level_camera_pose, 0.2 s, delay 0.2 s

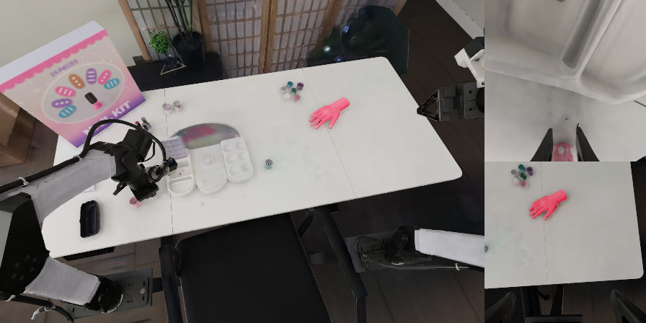R 443 398 321, -7 87 48, 99 1 12, 92. L -296 697 227, -1 100 -1, 62 -1 -78, 21. Camera 724, 0 90 43, 100 0 0
R611599330493587548599501512092 L426674307499600499562499422021

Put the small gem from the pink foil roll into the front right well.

L426675307499600499562499422016
